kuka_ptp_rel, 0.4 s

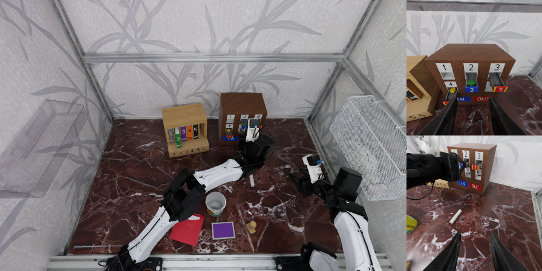R joints -23 52 31 -17 -42 -27, 288 -305 173, 80 39 -45, 43 -90 -1, 51. L joints -54 140 117 5 -53 -15, 479 -139 198, 98 -1 -19, -1 -100 1, 52. Camera -119 59 889, 64 0 -77, -1 -100 0

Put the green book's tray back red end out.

R: GRIP(51.6)
L: GRIP(52.4)
